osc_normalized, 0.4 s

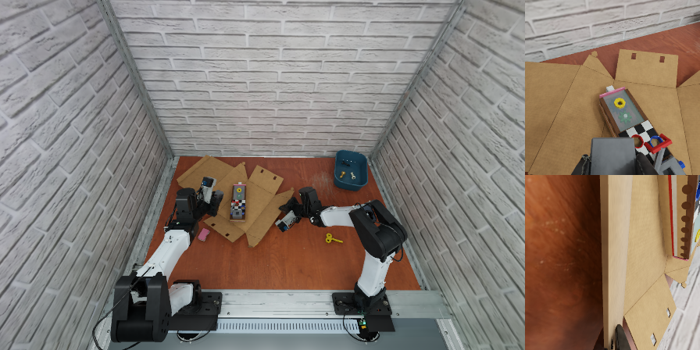R 374 -34 44, 44 64 -63, 35 52 78, 6. L 356 240 180, 83 -36 -43, -40 -92 0, 30. Camera -124 64 901, 63 -1 -78, 0 -100 1

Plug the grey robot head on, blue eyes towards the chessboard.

[0.011, 0.017, 0.031, 0.016, -0.012, -0.002, 1.00, 0.000, 0.000, 0.000, 0.000, 0.000, 0.000, 0.48]
